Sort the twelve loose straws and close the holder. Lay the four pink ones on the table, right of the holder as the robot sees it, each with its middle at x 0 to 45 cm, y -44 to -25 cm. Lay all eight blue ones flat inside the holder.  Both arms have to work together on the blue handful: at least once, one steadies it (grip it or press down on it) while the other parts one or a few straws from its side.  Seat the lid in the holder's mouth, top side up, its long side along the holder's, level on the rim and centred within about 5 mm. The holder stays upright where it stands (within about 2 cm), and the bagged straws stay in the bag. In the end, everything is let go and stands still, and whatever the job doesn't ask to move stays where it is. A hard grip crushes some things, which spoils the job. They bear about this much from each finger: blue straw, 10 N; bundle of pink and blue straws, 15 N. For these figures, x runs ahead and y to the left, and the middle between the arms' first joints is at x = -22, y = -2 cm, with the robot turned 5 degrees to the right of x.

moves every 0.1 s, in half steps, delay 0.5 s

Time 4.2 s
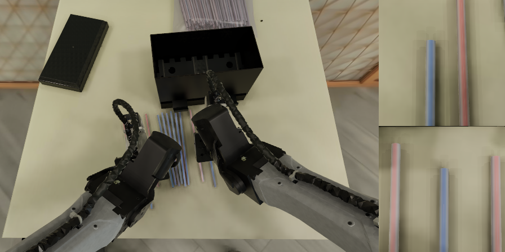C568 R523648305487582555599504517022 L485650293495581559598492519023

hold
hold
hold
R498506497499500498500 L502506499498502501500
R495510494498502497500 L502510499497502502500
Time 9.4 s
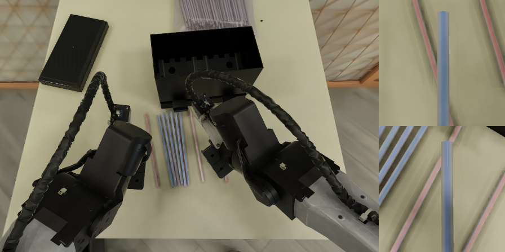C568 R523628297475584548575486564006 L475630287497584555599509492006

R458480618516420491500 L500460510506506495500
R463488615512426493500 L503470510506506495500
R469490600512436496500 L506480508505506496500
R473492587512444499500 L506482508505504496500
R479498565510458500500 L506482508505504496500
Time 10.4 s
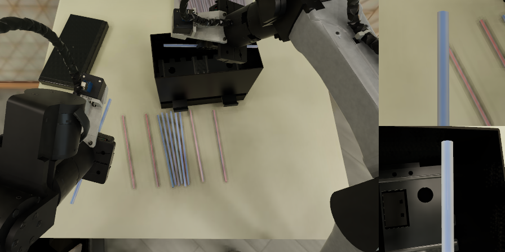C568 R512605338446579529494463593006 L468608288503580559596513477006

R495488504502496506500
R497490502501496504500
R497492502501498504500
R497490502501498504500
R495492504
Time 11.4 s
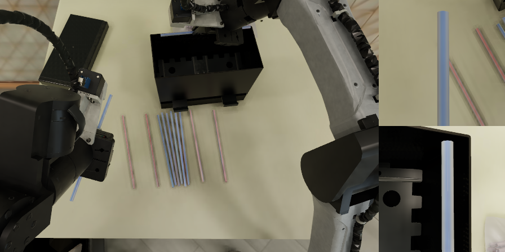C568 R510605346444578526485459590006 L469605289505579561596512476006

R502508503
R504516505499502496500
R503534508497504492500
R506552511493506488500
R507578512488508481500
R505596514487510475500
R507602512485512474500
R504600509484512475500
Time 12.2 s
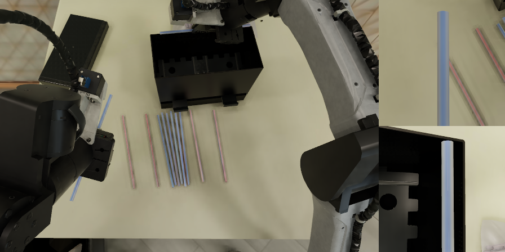C568 R510605346442577526485458590006 L469605289505579561596512476006

R496584505487508480500
R495570504490506483500
R492542503495506486500
R492520503498504491500
R492504503501504494511
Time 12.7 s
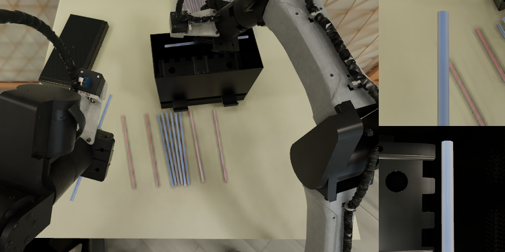C568 R512620349451584522485467593006 L469605289505579561596512476006

R494500502501504494511
R496500501501504494507
R496504498501502494500
R498504497499502496500
R498504497499502496500
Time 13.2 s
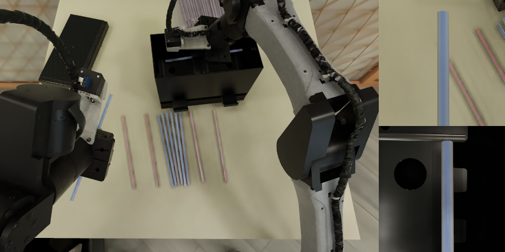C568 R511631349457589517484474595008 L469605289505579561596512476006

R498504497
R498504497
R497492500502500499500
R498480501507500502500
R499448498513498508500
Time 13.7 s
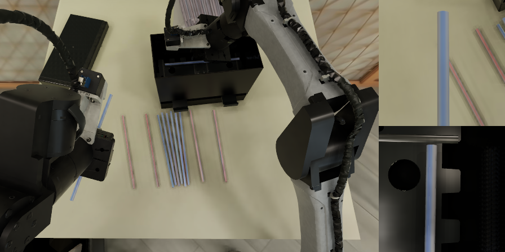C568 R511631350457589518485474595017 L469605289505579561596512476006

R498418497520496513500
R498366494529496519500
R498324497541496525500
R506324488539504526500
R513344478533512525500
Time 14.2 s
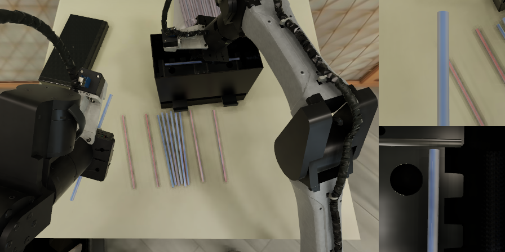C568 R510632349459589518485474595017 L469605289505579561596512476006

R529390451518526524500
R543424431507538522500
R563448404498552521500
R574452395498562521500
R575462400499578526500 L509494508501508502500
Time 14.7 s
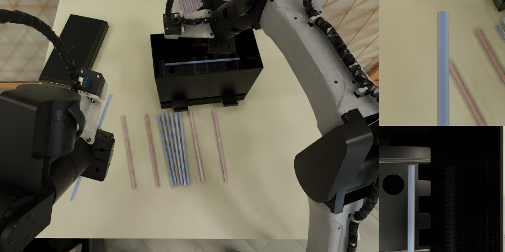C568 R510613347453583530487460591017 L469605289505579561596512476006

R569470412499588528500 L518488517504516505500
R548500440497598537540 L537476540506532508500
R527526460497606542540 L553466555511544512500
R503558480495608544540 L582462581516558515500
R492572496495608546526 L606464596519570518500
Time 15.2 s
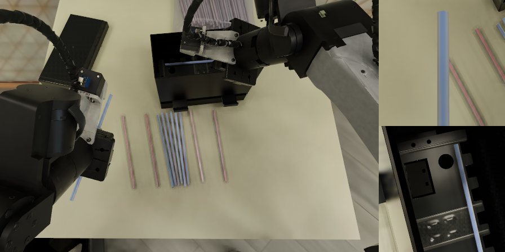C568 R521606325456581538515465592017 L469605289505579561596512476006

R484576509497608547515 L630478605517580520500
R481580512497606547500 L640492608517584522500
R475586516497594542500 L642506601514586522500
R472594516496582538500 L642512597509588523500
R477588522499558526500 L635512591508584521500
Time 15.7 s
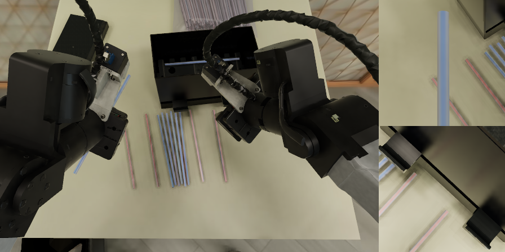C568 R528616308471581551567480571072 L477601300513577562589519458006

R480578527503538518500 L632514584507582520500
R492554526504520509500 L610522571504574519500
R499536518504508502500 L591528562502566516500
R501510514508504501500 L555534551500552513500
R502498513508502501500 L529538543497540510500
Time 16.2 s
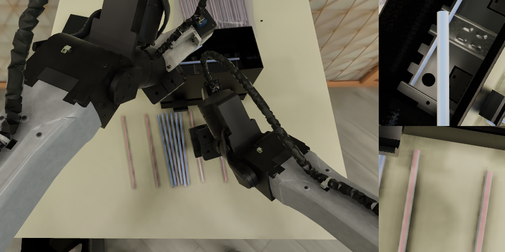C568 R523640304486584552596499527081 L503601324533576556555532423006

R502492513508502501500 L511534524495524506500
R504492512508502501500 L500528520495512504500
R504492512508502501500 L498524504494508502500
R503492510508502501500 L502520496493506500500
R504494509506502501500 L504520489493506500500
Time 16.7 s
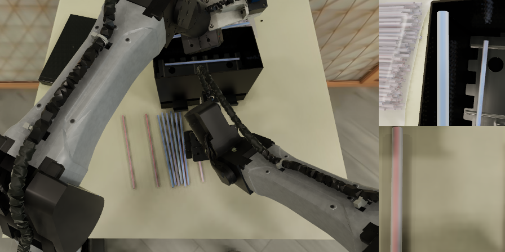C568 R521652305490586549598502517081 L522602344546575547520543412006

R505494506 L504520489491504502500
R504494505 L504520489491504502500
R501496502 L503520490491504502500
R500496500 L504520492493504500500
L502516493494502499500
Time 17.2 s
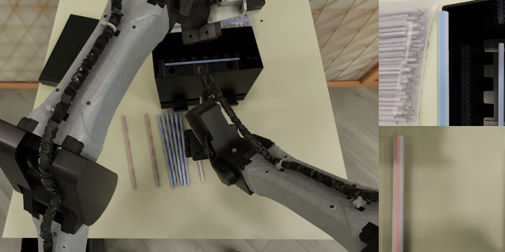C568 R521651306489585551599502517081 L522603349547575546514545412006

R500496500 L502508496
R500496500 L500506497
R500496500 L499506498
L499506498
L499504498
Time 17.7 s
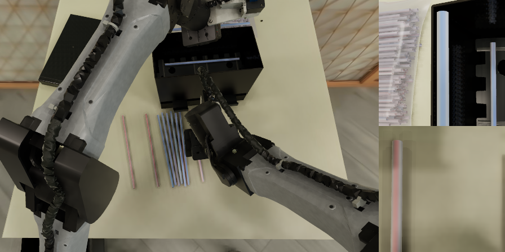C568 R521651306489585552599502517081 L522605348547577543512543410006

hold
L500496503
L500492503
L500490503
L500492503
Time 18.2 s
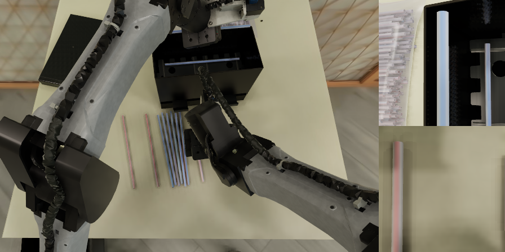C568 R521651306489585552599502517081 L522606347548577542512541410006

L500492503
L500492503
L500494500
L500494500
L500494500
L500494500
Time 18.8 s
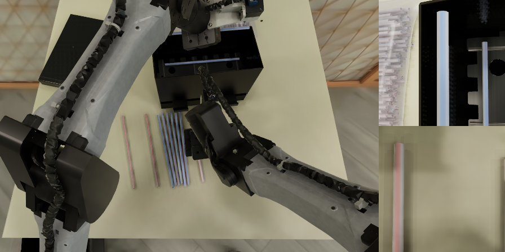C568 R521651306489584552599502517081 L522607347548577541512541410006

L500494500
R504506499 L500494500
R507510500499500498500 L500494500
R507512500 L500494500
R506514501498502497500 L500494500
R506518501 L500496500
R504518502 L499496498
R504524499495502496500
R506528498494502495500
R506528498494502495500
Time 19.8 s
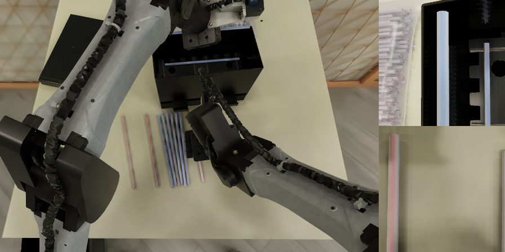C568 R522651306490585552599501517081 L522607347548577542512541410006

R506528498494502495500
R506530498494502495500
R506528498494502495500
R506530498494502495500
R508530497494502495500
R506526498495502496500
R500500500500500500500
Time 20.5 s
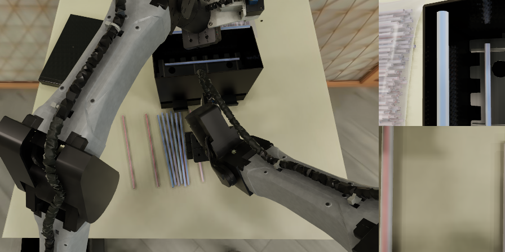C568 R522653305491586550599500517081 L522606347548577542512541410006

hold
hold
hold
hold
L500504500
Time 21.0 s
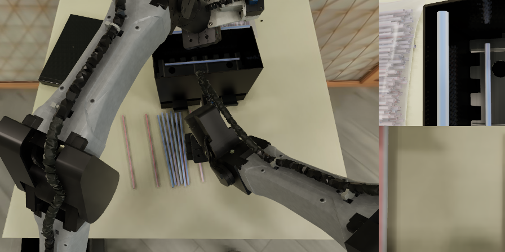C568 R522655305492587549599500517081 L522606347548577542512542410006

R500502500500500500460 L498510501498500504500
R500502500500500500460 L497516502
R500502500500500500460 L496534505493496508500
R500502500500500500468 L494550509492496509500
R500502500500500500478 L494578512485494514500
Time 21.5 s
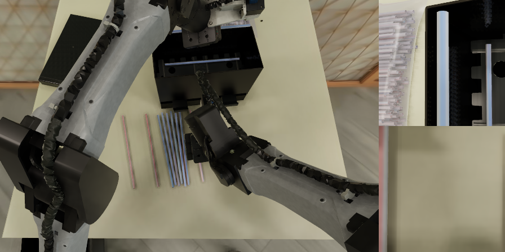C568 R522655305492587549599500517081 L522606347548577542512542410006

R500502500500500500493 L496606515480492517500
L498630517477492519500
L498640514474492519500
R506500488499502498500 L500622513478494517500
R511498474496504498500 L501600512482496513500
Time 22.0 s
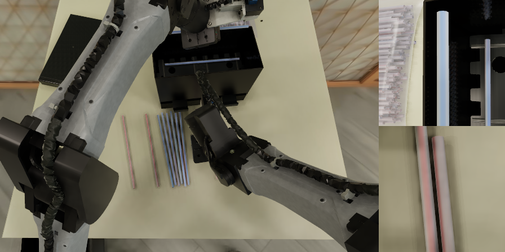C568 R522655305492587549599500517014 L522606347546578542513541410006

R519488451494502495500 L504572512489498508500
R524478435494500495500 L506556508490498507500
R532462449495496496500 L506544505494500505512
R541452472497496500500 L505542504494500505512
R538456497501500502500 L504544499492500506507
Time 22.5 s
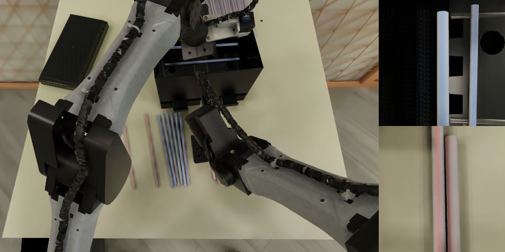C568 R523655304492587549599499517012 L520625350537586535514532406006

R533468508502504503500 L504542499494500505500
R517488502 L504542499494500505500
R506498498 L504542499494500505500
R501502494 L506542498494502505500
R499500496 L506532498495502504500
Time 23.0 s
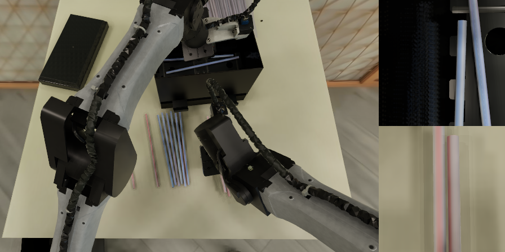C568 R528648297492587549598499518012 L520627351536587534514531406017

L504514499
hold
L500494503
L500494503
L500494503
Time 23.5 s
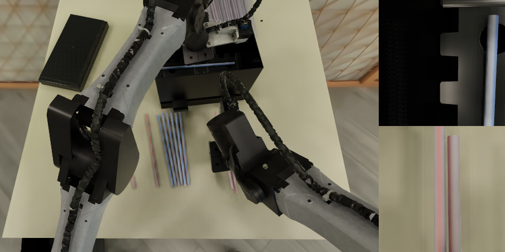C568 R531645298493586550599499517012 L520631351534588532514529405017

L500494503
L500494503
L498496501
hold
hold
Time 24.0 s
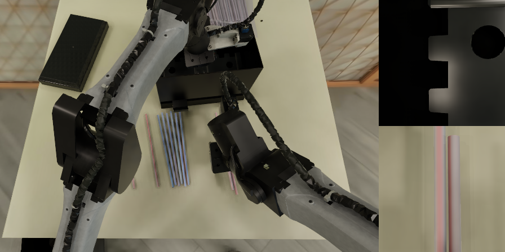C568 R531645297492587549599500517012 L521633351534589531513528405017

hold
hold
R505498504500494500500 L500488500502500499500
R511498504500490500500 L501478502506502498500
R533500508500486500500 L502452499512502496500
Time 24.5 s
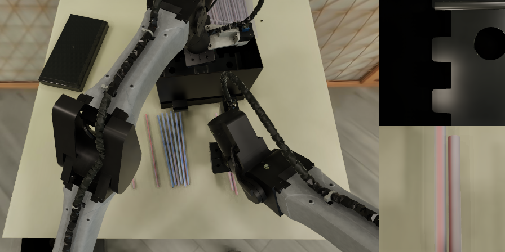C568 R531645297492587549599500517012 L521632351534589532513529405017

R553504508500482500500 L501426494516504495500
R587508510500480500500 L500386490524504492500
R606508516503478500500 L500346490534504489500
R628506525506480501500 L498336484536496485500
R637504530507482500500 L497344480534490485500
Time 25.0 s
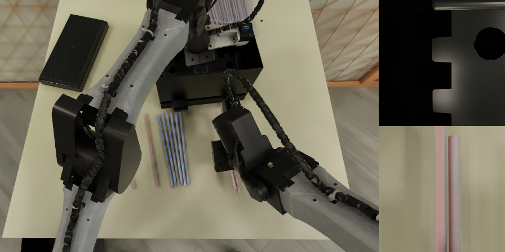C568 R533644298491587549598500519012 L521632351534588532513529405017

R631508535508488501500 L488384457524478485500
R617514537510494500500 L479418438512466483500
R578534532508496501500 L462452401501454482500
R548542531508498501500 L454460385497444480500
R517540520504496502500 L443464366495438476500
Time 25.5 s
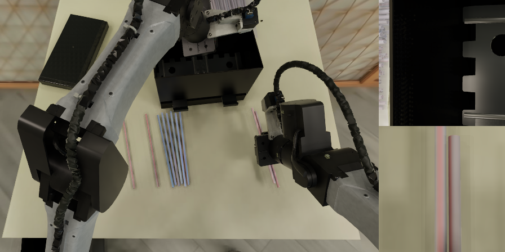C568 R558645302491587549598500519012 L520615349538582543514540410017

R500544503496498505500 L436464360495434476500
R491534494496498505513 L416478370494434475500
R494524495498498504513 L401490379493434473500
R493516498498498504508 L376510407491434474500
R494512499 L362522428489436476500
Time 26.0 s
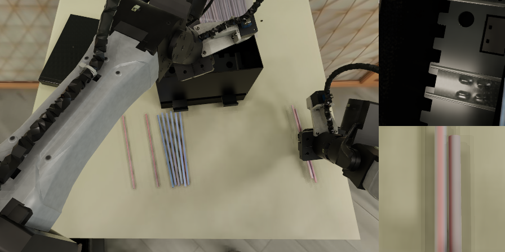C568 R581650306494586551599499513012 L514606330533580550534539415017

R492508489494500505500 L347530449488436477500
R490504480488500507500 L347538452488438477500
R481482482489504506540 L353540450487442475500
R473456487494510505540 L360540449487446475500
R445442506504514502536 L361538451488446474500
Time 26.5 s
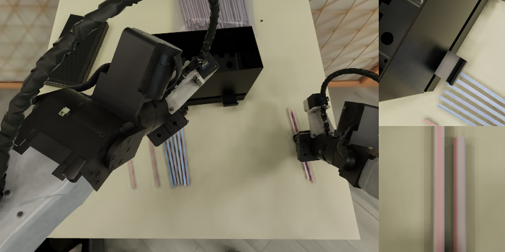C568 R581653306494586550599499514024 L497605303525580555566528430017

R419446515508518501517 L363538453489448476500
R385470506506518501508 L371538457491450477500
R369484498504520502500 L380534459493456480500
R355486493504518502500 L405530466494464485500
R351486491504516502500 L423530470492470486500
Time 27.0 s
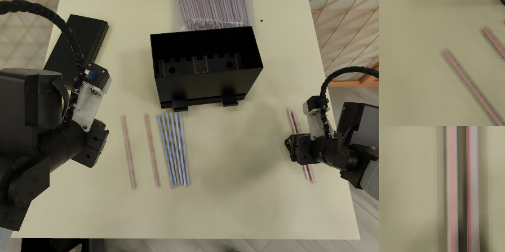C568 R579651303493588547599502512067 L462612295509581557593514465017

R349486495504516502500 L452526479493482490500
R347490499503514500500 L470520483494488492500
R349494495502514499500 L489512488498494494500
R350494492500512497500 L500508493
R348494490502510496500 L506506495
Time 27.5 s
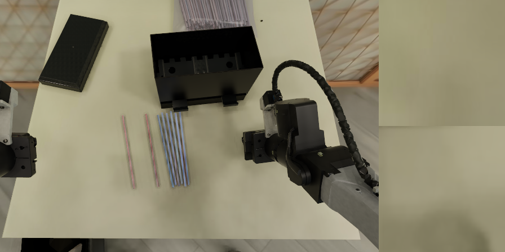C568 R550646302491587549599502516080 L433618288496584554600503504017

R348494490502508496500 L506506495
R354498494503504498500 L506506495
R360502499504502499500 L506506495
R388520511504502499500 L505506496
R414534519506502501500 L502502496
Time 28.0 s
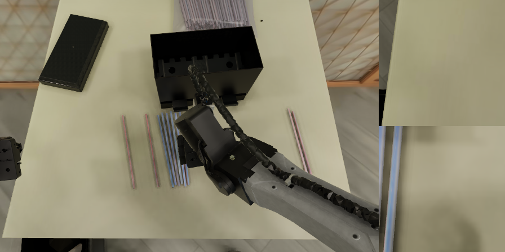C568 R514644300488586549598503520080 L427620286494585552599500512017

R459542518504504495500
R485540516504506495500
R492520513505506496500
R491506512506504498500
R491500512507504500500
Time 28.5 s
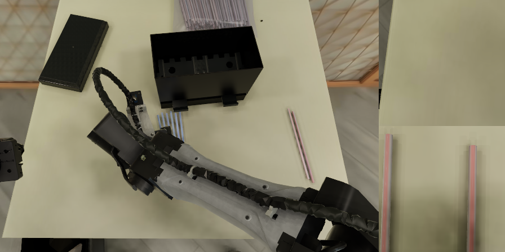C568 R481646300483585549597505526080 L427621286496586551599498511017

R493500510507504500500
R494502509506504498500
R496504508506504498500
R495502506504504499500
R497502502
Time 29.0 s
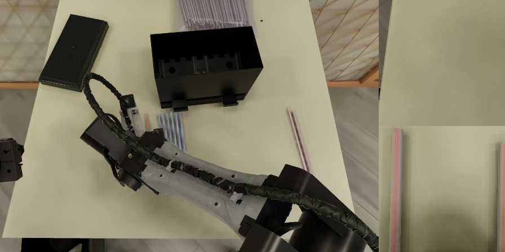C568 R479650301485586548597503525080 L427621285496586551599498511017

R496498501
R497498500
hold
hold
hold
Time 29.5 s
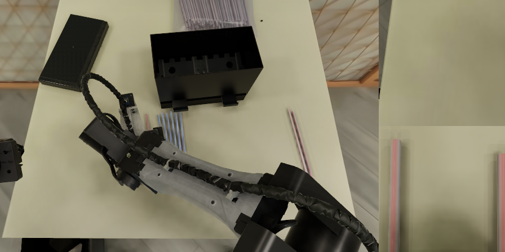C568 R479651302486585550597502524080 L427621285496586551599498511017

R502508499
R502514499498500497500
R503520498
R505522496495500494500
R505514496
R505512496
R506514495496500495500
